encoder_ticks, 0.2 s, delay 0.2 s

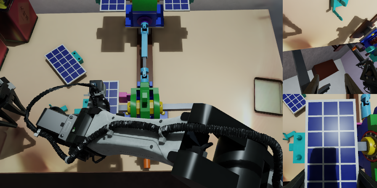R joints 69 132 95 -42 29 66, 244 96 168, 51 -3 -86, 0 -100 3, 78. L joints 21 129 75 -70 28 6, 265 326 149, -30 -61 -73, 47 -76 45, 44. Camera 12 -7 856, 41 0 -91, -1 -100 -1
2836,3550,3124,1569,2381,2798,78,2283,3514,2898,1252,2366,2121,44

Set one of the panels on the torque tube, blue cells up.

2832,3537,3106,1569,2376,2793,36,2283,3514,2898,1252,2366,2121,44
